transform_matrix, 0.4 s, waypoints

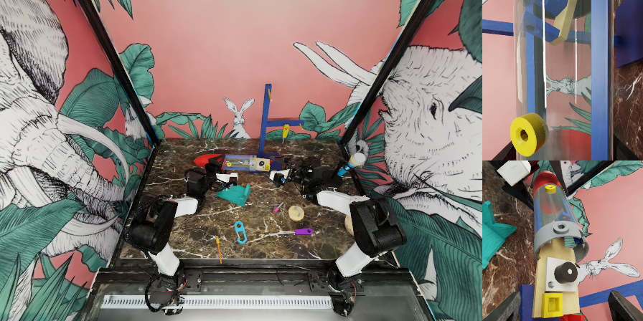R 404 -71 200, 50 85 -15, 57 -19 80, 80. L 441 134 183, 86 -50 -9, -14 -6 -99, 71. Camera -106 52 886, 62 0 -78, 0 -100 0
right matrix: -0.655 0.569 0.498 0.404 0.487 -0.187 0.853 -0.071 0.578 0.801 -0.155 0.200; gripper: 0.080
left matrix: -0.493 -0.136 0.859 0.441 -0.862 -0.060 -0.504 0.134 0.120 -0.989 -0.088 0.183; gripper: 0.071

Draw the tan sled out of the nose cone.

right matrix: -0.658 0.563 0.500 0.422 0.481 -0.197 0.855 -0.049 0.579 0.803 -0.141 0.196
left matrix: -0.492 -0.139 0.859 0.441 -0.862 -0.061 -0.503 0.133 0.122 -0.988 -0.090 0.183; gripper: 0.030
